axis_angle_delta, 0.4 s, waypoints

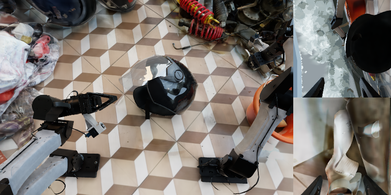R 497 -533 27, 15 -7 -99, 39 -91 13, 68. L 218 130 235, 22 -97 4, 32 3 -95, 60. Camera 57 0 731, 32 2 -95, 3 -100 -2

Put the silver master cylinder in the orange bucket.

right position: -0.1 0.0 -0.2; rotation: -0.08 0.98 -0.16 0.5; gripper: 6.9
left position: 0.0 0.0 0.0; rotation: 0.05 0.96 -0.28 0.3; gripper: 6.0
